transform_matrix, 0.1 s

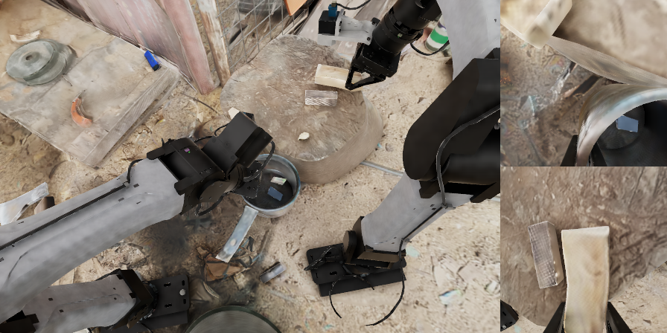R 321 -278 214, 10 26 -96, 84 -53 -6, 37. L 205 -31 109, 34 -24 -91, -46 -89 6, 11. Camera -12 -33 643, 40 -2 -92, -18 -98 -5
right matrix: 0.527 0.844 0.097 0.321 0.804 -0.533 0.264 -0.278 0.275 -0.062 -0.960 0.214; gripper: 0.037
left matrix: 0.821 -0.457 0.343 0.205 -0.395 -0.887 -0.237 -0.031 0.413 0.059 -0.909 0.109; gripper: 0.011

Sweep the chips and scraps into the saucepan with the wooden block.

right matrix: 0.526 0.845 0.098 0.321 0.805 -0.532 0.264 -0.277 0.275 -0.060 -0.960 0.216; gripper: 0.000
left matrix: 0.823 -0.447 0.351 0.206 -0.391 -0.894 -0.221 -0.025 0.412 0.045 -0.910 0.110; gripper: 0.000
